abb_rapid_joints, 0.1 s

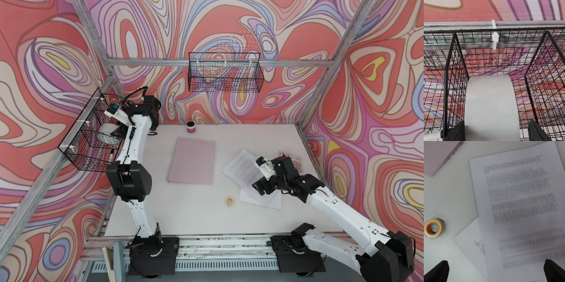R joints 28 59 43 -39 -4 -6, 240 -167 146, 48 33 -82, 56 -83 0, 88. L joints 0 112 120 -81 -70 -74, 390 463 339, 9 94 -33, 100 -9 3, 58. Camera -115 72 873, 63 -2 -78, -2 -100 1
T_ROB_R: MoveAbsJ [27.7,59.0,42.9,-38.6,-3.8,-5.8], vmax, fine, tool0;
T_ROB_R: g_MoveTo 88.0;
T_ROB_L: MoveAbsJ [0.0,111.6,119.7,-81.5,-69.7,-74.2], vmax, fine, tool0;
T_ROB_L: g_MoveTo 58.2;

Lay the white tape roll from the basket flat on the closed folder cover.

T_ROB_L: MoveAbsJ [1.6,112.2,119.1,-77.9,-69.9,-70.6], vmax, fine, tool0;
T_ROB_L: g_MoveTo 57.8;
